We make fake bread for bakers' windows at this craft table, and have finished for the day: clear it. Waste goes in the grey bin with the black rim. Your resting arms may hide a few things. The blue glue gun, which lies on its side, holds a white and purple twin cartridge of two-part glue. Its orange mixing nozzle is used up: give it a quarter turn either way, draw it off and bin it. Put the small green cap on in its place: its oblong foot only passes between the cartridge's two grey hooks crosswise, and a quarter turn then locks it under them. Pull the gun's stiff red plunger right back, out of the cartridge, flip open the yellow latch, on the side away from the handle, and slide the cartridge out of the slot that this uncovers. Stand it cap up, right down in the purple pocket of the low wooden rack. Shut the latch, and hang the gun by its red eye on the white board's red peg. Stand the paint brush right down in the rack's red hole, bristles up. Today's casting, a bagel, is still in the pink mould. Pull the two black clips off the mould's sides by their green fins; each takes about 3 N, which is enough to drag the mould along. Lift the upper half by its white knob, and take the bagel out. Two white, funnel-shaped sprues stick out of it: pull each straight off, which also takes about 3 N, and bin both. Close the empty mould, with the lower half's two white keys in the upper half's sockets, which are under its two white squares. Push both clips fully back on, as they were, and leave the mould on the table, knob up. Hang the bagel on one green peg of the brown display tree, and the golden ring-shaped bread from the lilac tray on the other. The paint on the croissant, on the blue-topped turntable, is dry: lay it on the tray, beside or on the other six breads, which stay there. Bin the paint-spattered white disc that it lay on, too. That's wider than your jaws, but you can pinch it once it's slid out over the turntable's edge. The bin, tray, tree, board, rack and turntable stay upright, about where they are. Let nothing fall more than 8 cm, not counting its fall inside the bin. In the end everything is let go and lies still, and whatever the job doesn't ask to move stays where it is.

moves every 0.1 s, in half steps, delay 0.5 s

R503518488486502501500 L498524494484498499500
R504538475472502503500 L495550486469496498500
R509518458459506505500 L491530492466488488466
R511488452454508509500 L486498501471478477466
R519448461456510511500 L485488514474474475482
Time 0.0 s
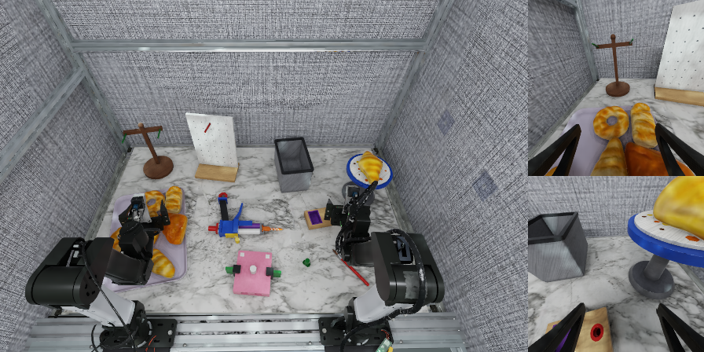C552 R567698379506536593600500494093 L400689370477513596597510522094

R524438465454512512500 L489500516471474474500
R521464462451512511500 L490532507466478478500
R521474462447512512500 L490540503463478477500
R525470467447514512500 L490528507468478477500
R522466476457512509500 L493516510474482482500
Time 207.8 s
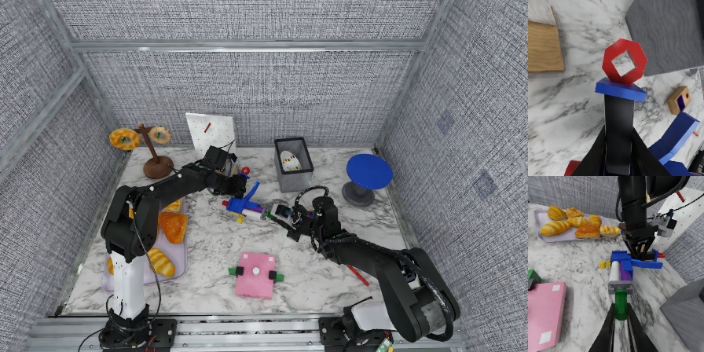C552 R504689356420538546535468588015 L477701392551580532586456473026

R496498501
R496498501
R497498502
R496498501
R496498501
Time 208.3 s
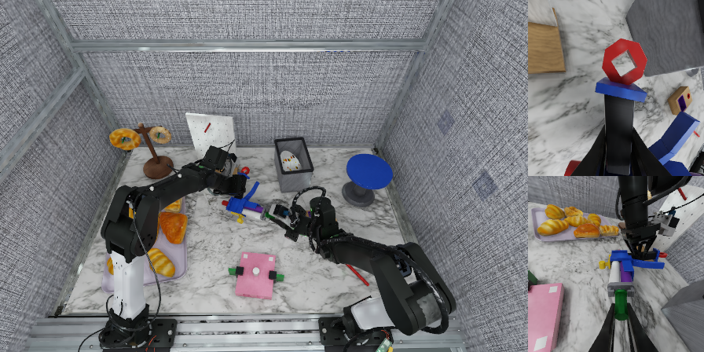C552 R503690357420538546535468588015 L477701392550580533586457473026

R497498502
hold
hold
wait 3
R497500500
R494502502
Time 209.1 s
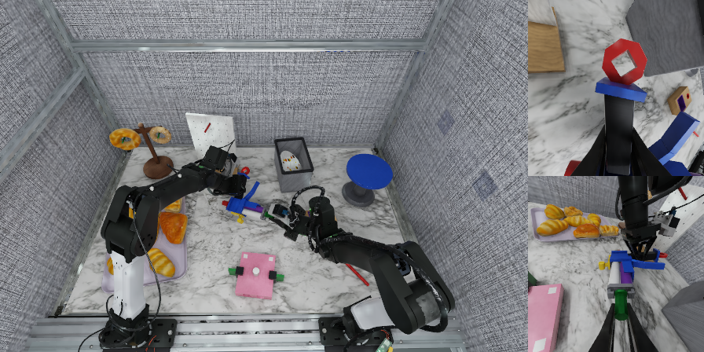C552 R503690357420538546535468588015 L477701392550580533586457473026

R491504504
R489504506
R488504507
R488504507
R491502504
R495502504
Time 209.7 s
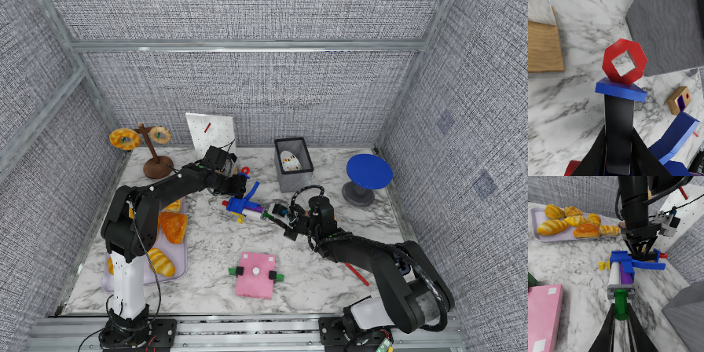C552 R502690357420539546535468588015 L477701392550580533586457473026

hold
hold
hold
hold
hold
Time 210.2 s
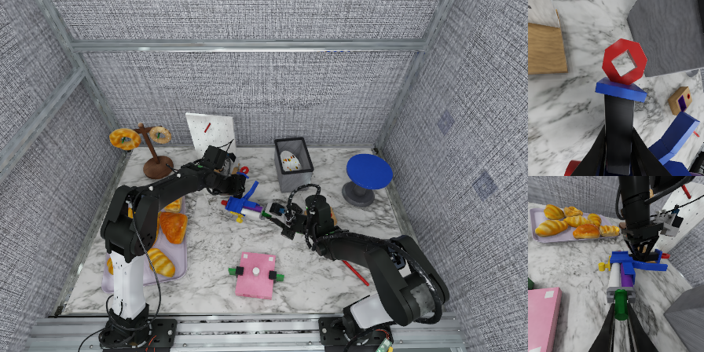C552 R500691358420539545535469588015 L476701392550580533586457473026

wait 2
L503500498
L505500496
L503500498
R499502498497502502490 L503500498
R499502498492504506490 L503500498
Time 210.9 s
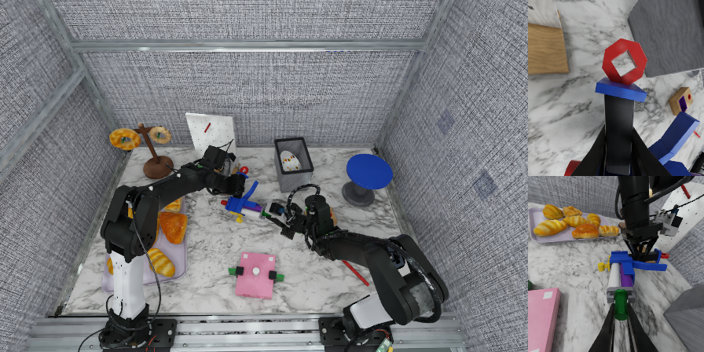C552 R500691359420539546535468588015 L476701392550580533586457474026

R499502498483506510490 L503500498
R500502497478508514490 L506500498
R499500496469512518490 L506500498
R499500496462514523490 L506498498
R499500496456516525490 L506498498
R499500496456516525490 L506498498
R499500496455516526490 L506498498
R499500496455516526490 L506498498
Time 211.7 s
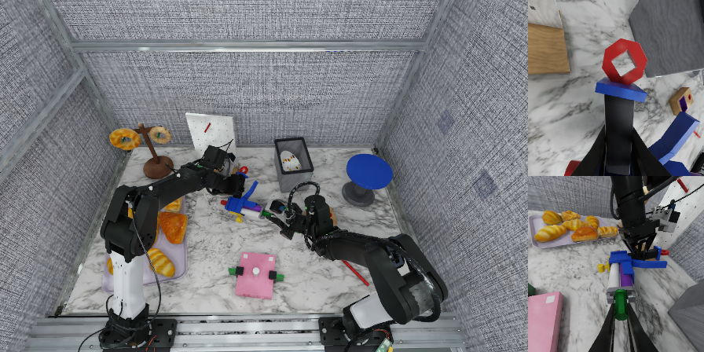C552 R500691359420538546541478589015 L476701392550580533587457474026

R499498496455516526490 L506498498
R499498496455516526490 L506498498
R499498496455516526490 L506498498
R500498497455516526490 L506498498
R500498497455516526490 L506498498
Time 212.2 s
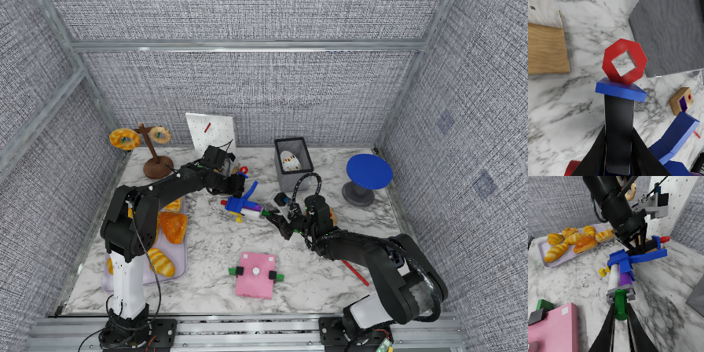C552 R500690359419538546552507585015 L476701392550580533587457474026

R500498497455516526490 L506498498
R500498497455516526490 L504498499
R500498497456516528490 L504498499
R500498497456514528490 L504498499
R502498499456514528490 L504498499
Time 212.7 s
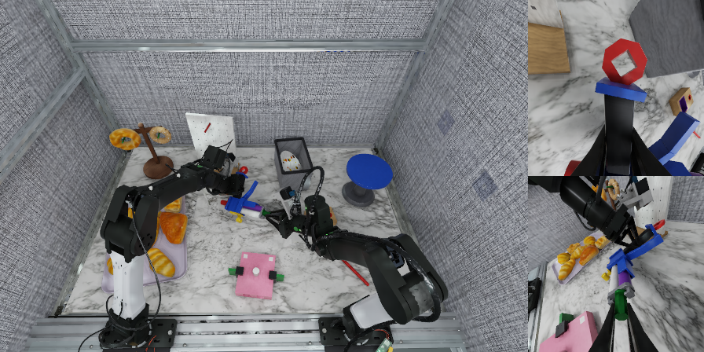C552 R500690359419537546558536573015 L476701392549580533587457474026

R502496499456514528490 L504498499
R502496499456514528490 L503498498
R502496499456514528490 L503498498
R500496500456514528490 L504498499
R500496500457514527490 L504498499
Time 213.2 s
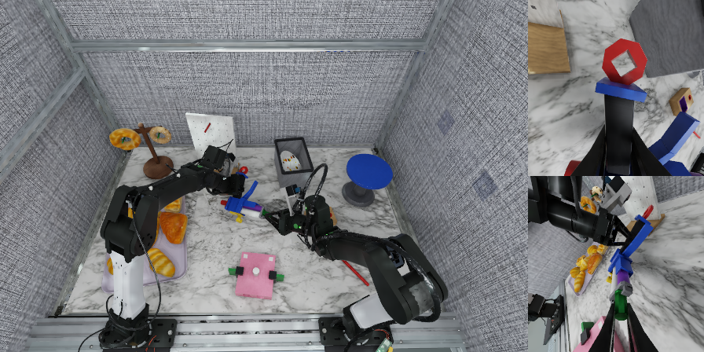C552 R500689359419536546557562554015 L476701392549580533587457474025

R501496502459514525490 L504498499
R501496502468510521490 L504498499
R501496502476508515490 L504498499
R501496502487504510490 L504498499
R501496502494500505490 L504496499
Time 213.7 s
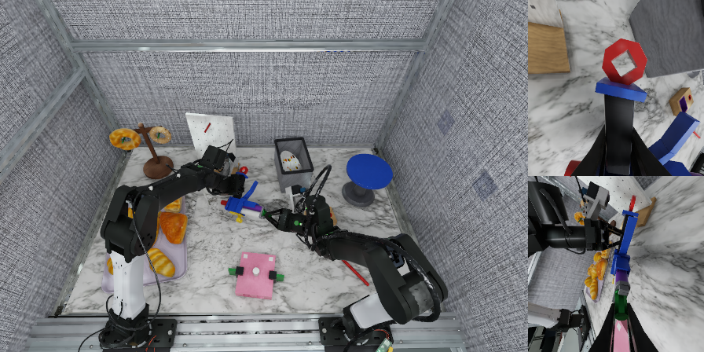C552 R500689359418535545551581529015 L476701392549580533587457474025

R501496502 L504496499
R501496502 L504496499
R506494498 L504496499
R510492497 L504496499
R514492495 L504496499
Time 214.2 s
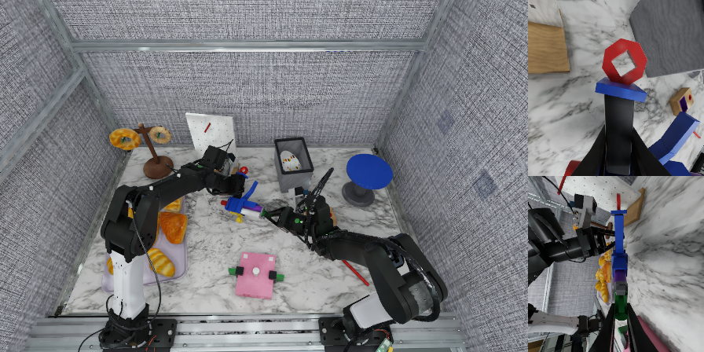C552 R500689359418534545544589513015 L476701392549580533587457474025

R515490494 L504496499
R514492492 L502496499
R512492493
R509492496 L497498502
R509494496 L497498502
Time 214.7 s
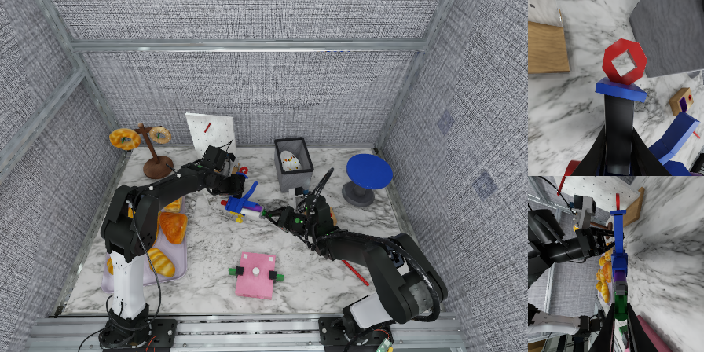C552 R500689359417534545544589512015 L476701392549580533587457475025

R509494496 L497498502
R509492496 L497498502
R506494495 L497498502
R505498496 L494498505
L492500506
L490500507
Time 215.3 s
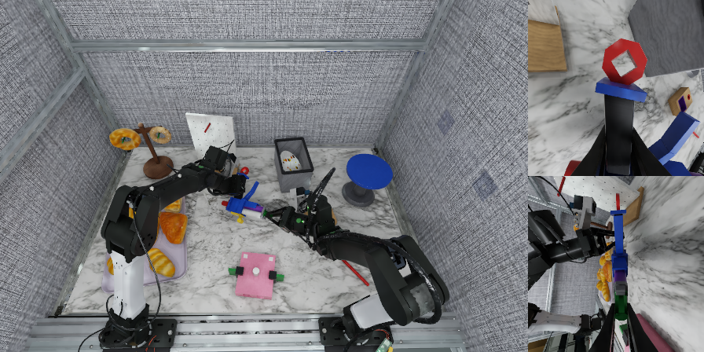C552 R501689359417534545543589512015 L477701392550580533586457474025

L490500507
L490500507
L490500507
L490500507
L492500506
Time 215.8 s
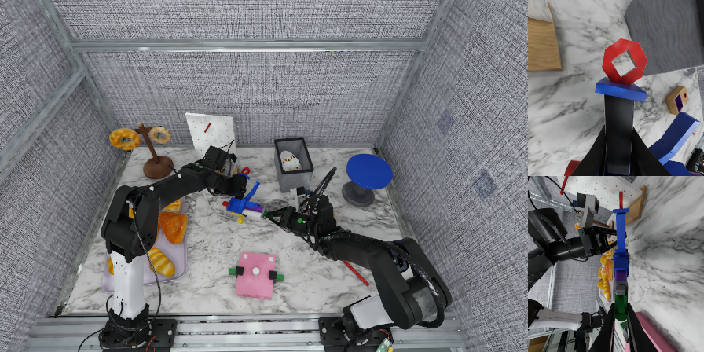C552 R501688358417534544543589513015 L477701391552580531585455474025

L492500506
L492500506
L492500506
L492500506
L492500506
L494500505
L495500504
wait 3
R498498501500502500521
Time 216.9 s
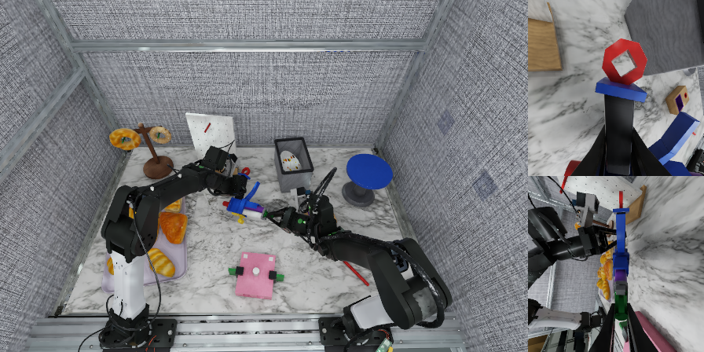C552 R501688358417534544544589514015 L478701391551580532586455474025

R498498501500502500521
R500498503500502500517
R498498501
L503496498
L503498498
R514502475496492498500 L503498498
R528506447491482494500 L503498498
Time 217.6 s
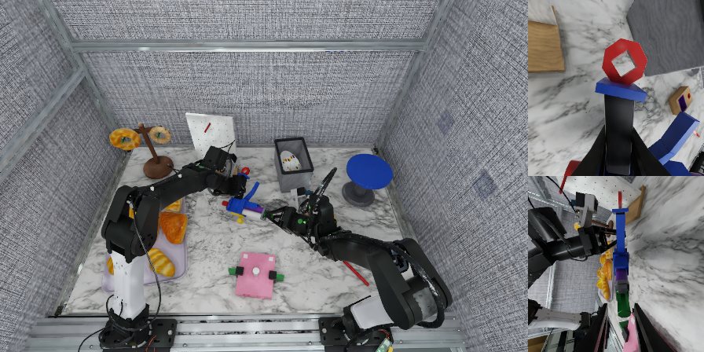C552 R501688358417534544544589513034 L477701392549580533587458473025

R528508440490480493500 L503496498
R535488459505484494532 L503498498
R540472480519488496532 L503498498
R538470491522492496517
R522488496528484491500 L492512493493494510490
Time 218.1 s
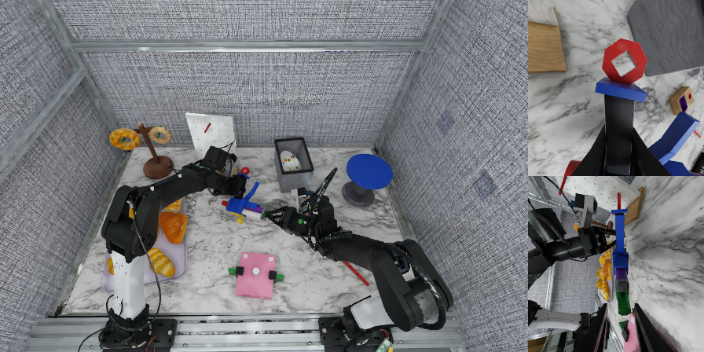C552 R503688356417535543544589512034 L477701392549580533587458473026

R506514495531474485500 L482526486485490524490
R502530499535468479500 L476534485480484537490
R502536503538464477500 L474546485476482548490
R499530506543464478500 L475562479472482556490
R500522510546462478500 L472576469468482561490
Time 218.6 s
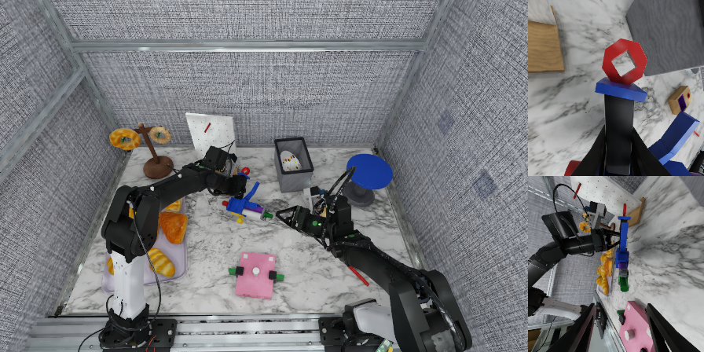C552 R512681354417533545546586523065 L477701392550580532586457473026

R498516514547462480500 L468576467465480563490
R500512517547462480500 L465570469466480565490
R500516513546464481500 L479566485477484552490
R500522510543464481500 L494564495484488542490
R500524507542464479500 L488572484485492534490
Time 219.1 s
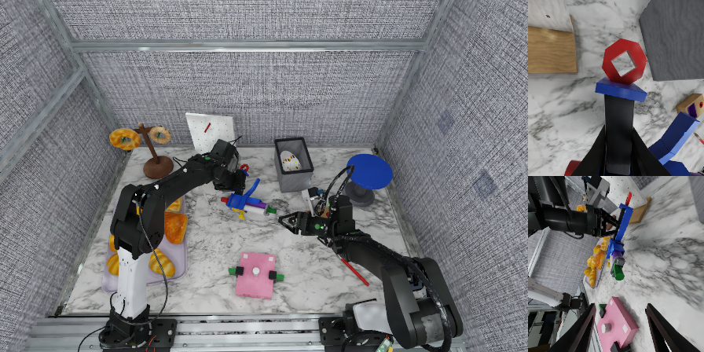C552 R514689354416538538553572545065 L477700394532589531594472483026

R500524510540464480500 L479576478486494528490
R502524509540464480500 L470566470485496526490
R502526509539462481500 L470554473487498522490
R503528508537464483500 L470552473487498522490
R502528506537464483500 L471552471487498522490
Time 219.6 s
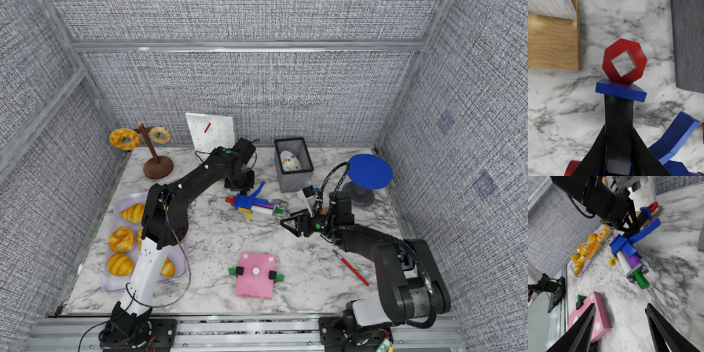C552 R515694357415540534551550570065 L481706398513595527599489491026

R502528506534466485500 L471556471487498522490
R502526509531468485500 L471562471487498522490
R494532512526470488500 L476562471487500520490
R486538511522472489500 L480558473488500517490
R473552507512478493500 L485552479491500514490
